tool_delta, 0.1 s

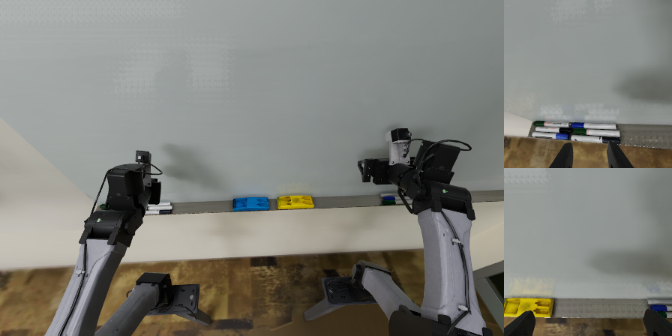R 372 495 424, -5 54 84, 100 0 5, 92. L -327 534 386, -29 51 81, 94 31 14, 30. Camera 811, 0 77 63, 100 0 0

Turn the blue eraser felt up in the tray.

L493559495516512524495
